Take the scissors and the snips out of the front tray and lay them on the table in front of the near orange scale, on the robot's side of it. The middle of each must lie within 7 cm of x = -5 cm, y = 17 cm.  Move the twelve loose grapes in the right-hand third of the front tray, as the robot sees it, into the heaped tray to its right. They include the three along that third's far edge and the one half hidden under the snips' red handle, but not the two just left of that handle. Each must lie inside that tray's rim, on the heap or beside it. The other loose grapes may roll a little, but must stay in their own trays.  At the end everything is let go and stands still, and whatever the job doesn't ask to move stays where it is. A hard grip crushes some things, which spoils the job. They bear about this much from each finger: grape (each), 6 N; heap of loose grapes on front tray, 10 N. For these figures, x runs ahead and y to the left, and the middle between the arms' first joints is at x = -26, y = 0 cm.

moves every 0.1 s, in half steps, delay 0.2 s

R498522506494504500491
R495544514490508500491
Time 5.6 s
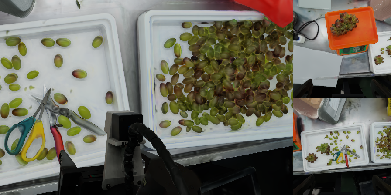C613 R547671223498588548600501503093 L421671219498588547600499505093

R491570520482514501482
R491584524478518501482
R495588526478522501482
R497588524478524499482
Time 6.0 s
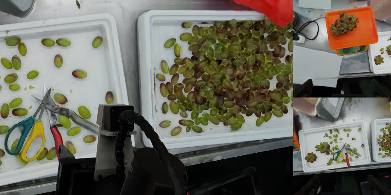C613 R546677225499590543600501501074 L421671219498588547600499505093

R497586520478526497482
R497586520480526497482
R499588516480526497482
R499588514478526495484
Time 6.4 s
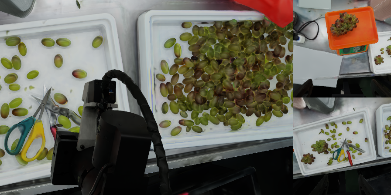C613 R544692229503595530600500490043 L420671219498588547600499506093

R499588514478526495491
R497590512478526493500
R500590506478526493500
R500590504478526491500
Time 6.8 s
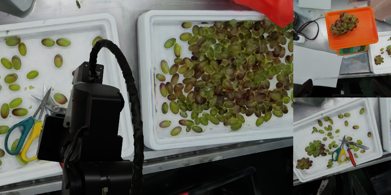C613 R544704232507598520598497481027 L420671219498588547600499506093

R500590502478526491500
R500592500478526489500
R502592496476526489500
R502592496476526489500
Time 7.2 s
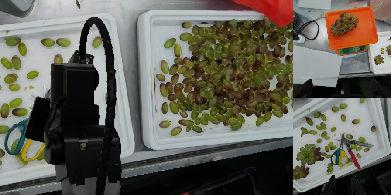C613 R543718234511599508595492471027 L420671219498588547600499506093

R502592492479524487500
R502588490479522487500
R503564486484516489500
R505554486488512491500
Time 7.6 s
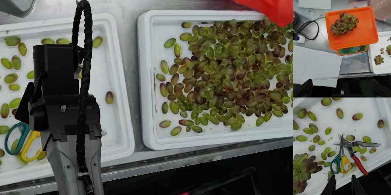C613 R543734236515599496591484461027 L420671219498588547600499506093

R505546484492508494500
R505548484492504494500
R503548482490502494500
R503542482492502496500
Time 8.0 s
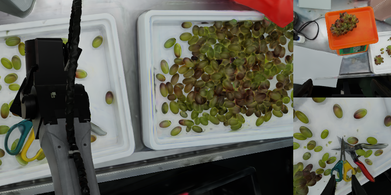C613 R543741236516598494588483457027 L420671219498588547600499506093

R503536482492502496500
R503532480492502496500
R503532480490502496500
R503532478490502496500
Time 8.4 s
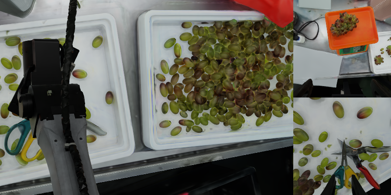C613 R543745237517598495588483456027 L420671219498588547600499506093

R503532478488502495500
R503524476488500495500
R503518476488500495500
R503514476490500496500
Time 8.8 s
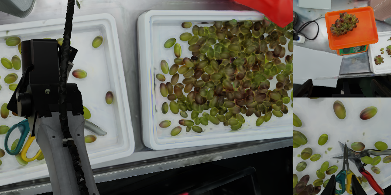C613 R543749237517598495588483456027 L420671219498588547600499506093

R503512474490500496500
R503512474488500495500
R503510474488500495500
R503508476488500495500
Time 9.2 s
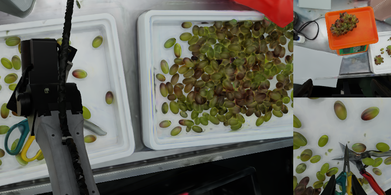C613 R543749237517598495588483456027 L420671219498588547600499506093

R501506478490500496500
R501504484492502498500
R500502490
R500500496
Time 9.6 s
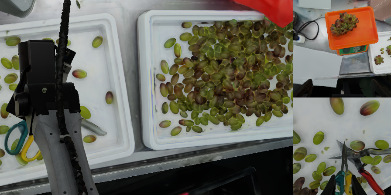C613 R543750235518598492588480457027 L420671219498588547600499506093

hold
hold
hold
R500498504
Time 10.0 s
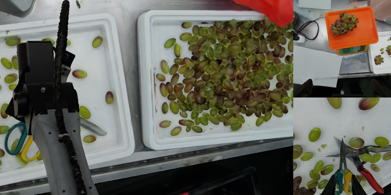C613 R543750234519598489587478456027 L420671219498588547600499506093

R500498504
R500498504
R500498504
R500498504
R500498504
R502506502
R504512502
R504522500
R506530498
R506530496500498500500
R506528494
R506524498
